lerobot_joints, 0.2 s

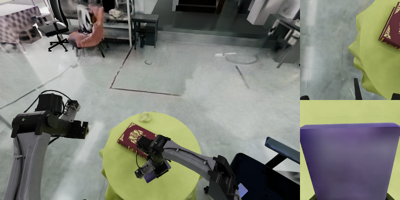R joints 60 132 118 -78 -1 -64, 218 33 71, -5 -3 -100, 83 55 -6, 63. L joints 14 76 98 -84 6 12, 272 400 314, 46 2 -89, 1 -100 -2, 92. Camera -46 67 850, 71 3 -71, 7 -100 2
{"right_j1.pos": 59.6, "right_j2.pos": 132.1, "right_j3.pos": 117.7, "right_j4.pos": -77.6, "right_j5.pos": -1.1, "right_j6.pos": -64.1, "right_grip.pos": 69, "left_j1.pos": 13.5, "left_j2.pos": 76.1, "left_j3.pos": 98.4, "left_j4.pos": -84.3, "left_j5.pos": 5.7, "left_j6.pos": 11.7, "left_grip.pos": 100}

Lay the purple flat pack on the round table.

{"right_j1.pos": 65.6, "right_j2.pos": 137.8, "right_j3.pos": 122.5, "right_j4.pos": -75.5, "right_j5.pos": 0.5, "right_j6.pos": -63.5, "right_grip.pos": 50, "left_j1.pos": 13.5, "left_j2.pos": 76.1, "left_j3.pos": 98.4, "left_j4.pos": -84.3, "left_j5.pos": 5.7, "left_j6.pos": 11.7, "left_grip.pos": 100}
